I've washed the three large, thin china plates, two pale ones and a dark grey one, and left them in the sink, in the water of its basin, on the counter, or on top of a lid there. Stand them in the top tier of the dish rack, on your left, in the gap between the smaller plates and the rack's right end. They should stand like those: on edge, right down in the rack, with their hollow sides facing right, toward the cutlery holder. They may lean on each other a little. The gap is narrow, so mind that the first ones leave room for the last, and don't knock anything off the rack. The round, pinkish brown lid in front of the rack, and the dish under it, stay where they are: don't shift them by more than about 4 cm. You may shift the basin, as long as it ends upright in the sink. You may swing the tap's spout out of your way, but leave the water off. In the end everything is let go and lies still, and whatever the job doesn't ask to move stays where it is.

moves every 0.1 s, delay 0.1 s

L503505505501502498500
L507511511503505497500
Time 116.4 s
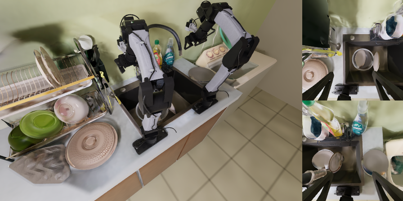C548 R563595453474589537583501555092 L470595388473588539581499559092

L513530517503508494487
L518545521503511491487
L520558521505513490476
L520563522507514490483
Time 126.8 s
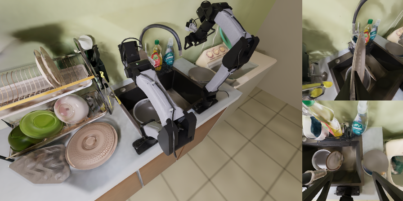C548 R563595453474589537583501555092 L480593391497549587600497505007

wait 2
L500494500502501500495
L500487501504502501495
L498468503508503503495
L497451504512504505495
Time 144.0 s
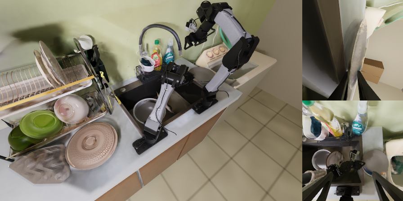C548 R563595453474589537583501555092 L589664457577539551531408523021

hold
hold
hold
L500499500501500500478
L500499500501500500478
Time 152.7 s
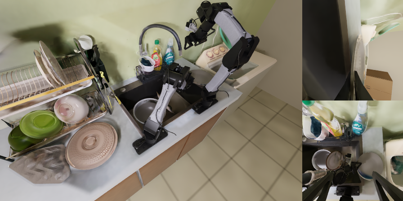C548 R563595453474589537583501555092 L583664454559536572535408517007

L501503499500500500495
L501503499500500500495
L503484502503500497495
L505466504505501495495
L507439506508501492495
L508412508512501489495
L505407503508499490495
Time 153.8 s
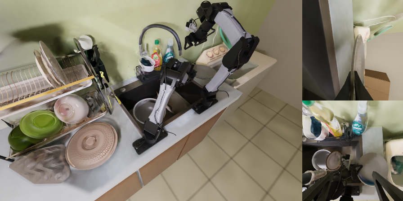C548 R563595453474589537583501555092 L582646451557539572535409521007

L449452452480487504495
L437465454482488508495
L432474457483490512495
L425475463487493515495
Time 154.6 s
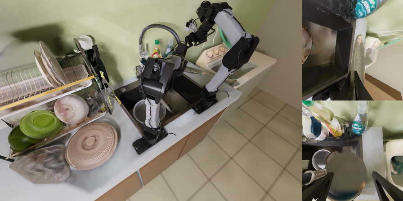C548 R563595453474589537583501555092 L547622427534569564548429551007

L439443472505512519495
L444434473509514517494
L449432471511516517494
L452430470513517517494
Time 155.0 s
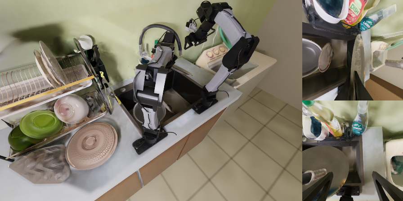C548 R563595453474589537583501555092 L524609420521573565565440547007

L455430470515518517494
L459428471518517518494
L462426471520517519494
L466421471523517520494
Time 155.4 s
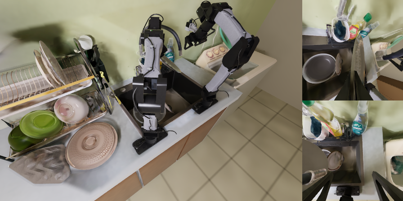C548 R563595453474589537583501555092 L506589414514568572579449533007

L469417472525516521495
L472415472528514524494
L476413472529513527494
L478416471528511530495
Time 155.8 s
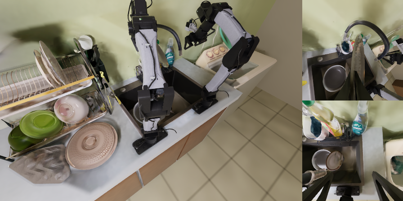C548 R563595453474589537583501555092 L491567406505555584591464518007

L479417471527510532494
L480422471525507532494
L481426472523504533494
L486438476519503529494
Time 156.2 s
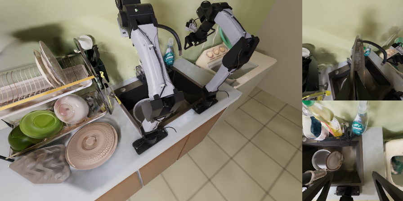C548 R563595453474589537583501555092 L479546398491535593599490513007

L489448480515502525494
L494463487511502517494
L498474493508502511494
L502482499506504506494
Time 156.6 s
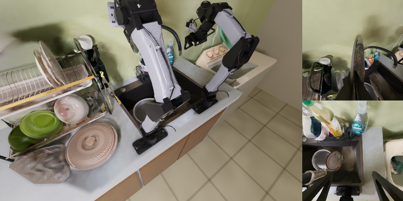C548 R563595453474589537583501555092 L473535391481524595598509518007

L504484501506504505494
L505484501506505504494
L506484501506505504494
L505484501506504503494
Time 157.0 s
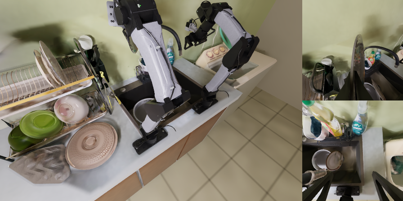C548 R563595453474589537583501555092 L472535390480524595598511517007

L505484501506504503494
L504484501506503503494
L503486501505503503494
L502489501504502503494
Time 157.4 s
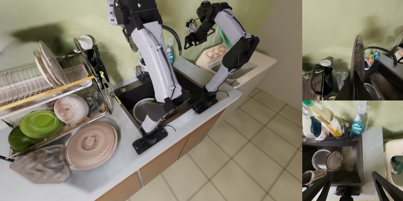C548 R563595453474589537583501555092 L473533390483522596598512515007

L500493501503501502494
L499497501
hold
L499502500
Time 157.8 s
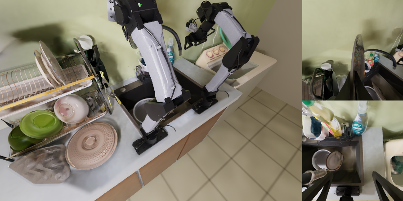C548 R563595453474589537583501555092 L474530391484518597598514514007

L499503500
L499503500
L499503500
L499503500
L499503500
L499503500
L499503500
L497494500502499504494
L495485501505500509494
L487466498510498520494
L480448496515497529494
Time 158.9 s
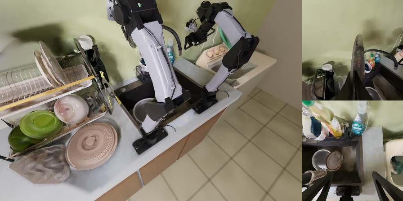C548 R563595453474589537583501555092 L473529391483516597597517515007

L472433488518492535494
L469423480520488539494
L465429471517481535494
L462439465513477530494
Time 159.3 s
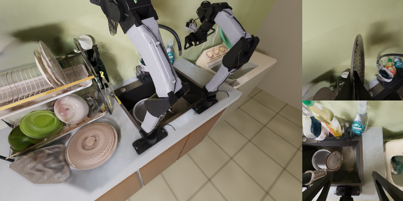C548 R563595453474589537583501555092 L460514387468496595586541530007

L454459461508473520494
L444477459504470512494
L438498462501471501494
L434512463500472494494
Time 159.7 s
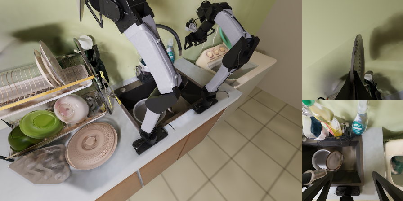C548 R563595453474589537583501555092 L446503374447481583565553554007

L438523469500478487494
L442532474501482483494
L449539483502488479494
L454545488503491475494
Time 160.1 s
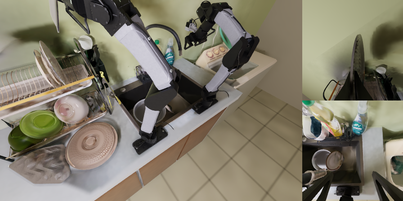C548 R563595453474589537583501555092 L429508365430487570557549566007

L458547492504493474494
L461549494505495473494
L462550496504495475494
L463550497504495476494
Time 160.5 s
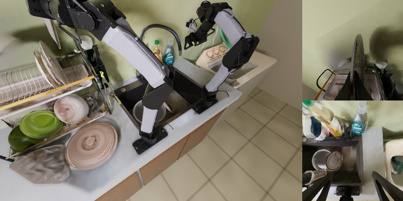C548 R563595453474589537583501555092 L417520363425500566562535570007

L465548498503496479494
L467545498502495482494
L474535498501496486494
L481526498501496490494
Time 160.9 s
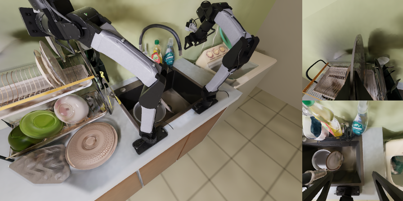C548 R563595453474589537583501555092 L407533363425513564565523572007

L488515497501496493494
L493509496501496495494
L495505496501497497494
L496504497501497497494
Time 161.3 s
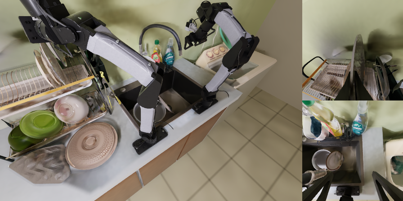C548 R563595453474589537583501555092 L404537363425516564566520573007

L496504497501497497494
L496504497501497497494
L496504497501498497494
L497504498501498497494
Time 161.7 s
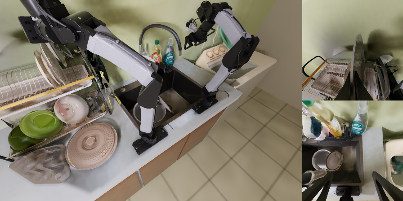C548 R563595453474589537583501555092 L404537363424517563565519573007

L498504499
L500503499
hold
hold
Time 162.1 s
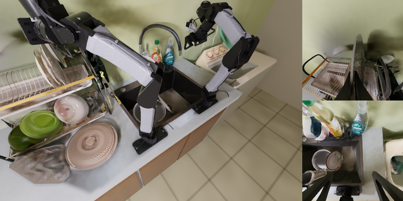C548 R563595453474589537583501555092 L403538362423518562564518575007

hold
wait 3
L500502500
L500505500
L500511500
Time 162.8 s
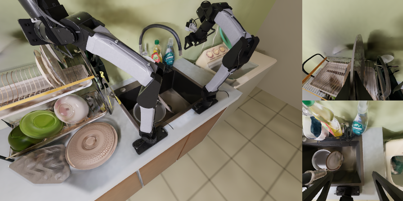C548 R563595453474589537583501555092 L402540362423519561564517575007

L502510499
L505505498501500505494
L508497497502499509494
L510492497503499511494
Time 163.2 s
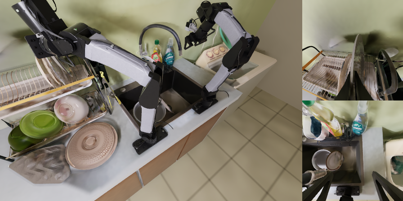C548 R563595453474589537583501555092 L400552362425527561565512575007

L509492497503500512494
L508494499503500511494
L507497500502500511494
L507500500502500509494
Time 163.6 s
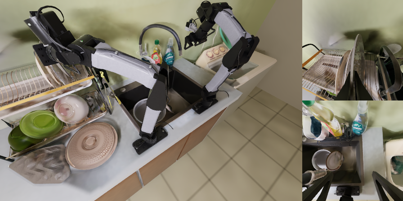C548 R563595453474589537583501555092 L401557361424525560564513576007

L507502501502501508494
L507501501502501508494
L504506502501501506494
L502509503500501504494
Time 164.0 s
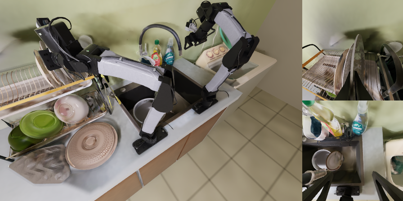C548 R563595453474589537583501555092 L403560361422519560562515577007

L500512504
L499512503
L498512503
L497512503
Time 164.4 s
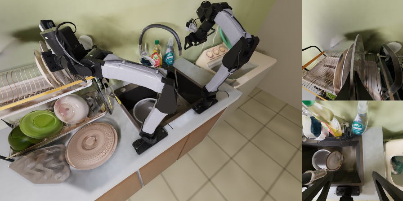C548 R563595453474589537583501555092 L404560360421515560562516577007

L497512503498502498494
L497512503498501498494
L497512503498501498494
L497511503498501498495
L497511502498501498494
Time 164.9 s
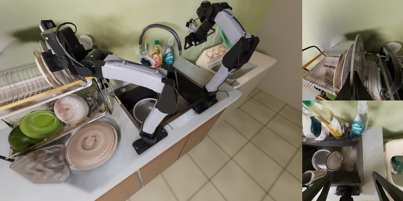C548 R563595453474589537583501555092 L404560360421515560562517577007

L497511502498501498494
L497511502498501498494
L497510502498501498494
L497510501498501497494
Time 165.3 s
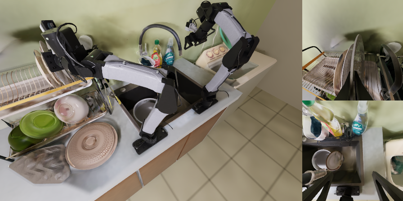C548 R563595453474589537583501555092 L404560360421514560562517577007

L497510501498500497494
L497510501498500497494
L497510501498500497494
L497510501498500497494
L497510501498500497494
L498509501498500497494
L498509501499500497494
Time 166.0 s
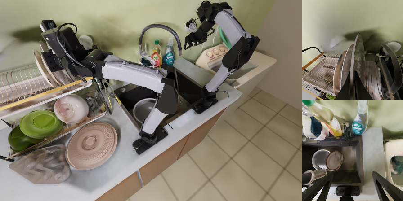C548 R563595453474589537583501555092 L404560361422514560562518576007

L498509500499500497494
L497509500499500497494
L497509500499500497494
L497509500499500497494
L497509500499500497494
L496514500498499495516
L496519499498499493516
L497523499498499491513
